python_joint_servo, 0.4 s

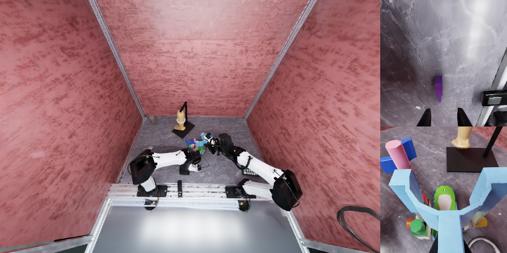R joints 33 69 42 -7 -16 -14, 284 -69 179, 52 66 -55, 80 -59 5, 14. L joints -61 94 59 -61 -1 28, 124 93 53, -3 11 -99, -100 -2 3, 28. Camera -130 52 873, 64 0 -77, 1 -100 1
right.servo_j([0.575, 1.210, 0.741, -0.131, -0.280, -0.240])
right.gripper.move(0.014)
left.servo_j([-1.062, 1.638, 1.022, -1.062, -0.025, 0.488])
left.gripper.move(0.028)

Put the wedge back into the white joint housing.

right.servo_j([0.576, 1.208, 0.740, -0.132, -0.307, -0.229])
right.gripper.move(0.000)
left.servo_j([-1.067, 1.648, 1.026, -1.035, -0.044, 0.481])
left.gripper.move(0.029)
